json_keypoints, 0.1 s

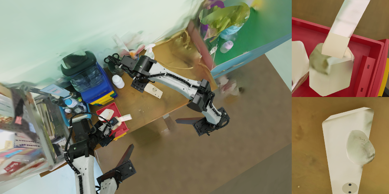R 372 -64 114, 1 1 -100, 50 -87 0, 78. L 240 205 106, 10 -41 -91, -97 -25 1, 65. Camera 189 23 928, 13 -7 -99, -48 -88 0
{"right": {"points": [371.2, -64.6, 233.5, 348.2, -21.1, 113.7, 396.6, -105.9, 113.4]}, "left": {"points": [227.8, 254.2, 214.8, 198.5, 194.1, 106.5, 280.5, 215.2, 105.8]}}

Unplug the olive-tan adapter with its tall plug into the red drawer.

{"right": {"points": [371.2, -64.6, 233.5, 348.1, -21.1, 113.7, 396.6, -105.9, 113.3]}, "left": {"points": [243.0, 231.4, 202.4, 210.0, 188.2, 87.5, 291.8, 205.7, 87.9]}}
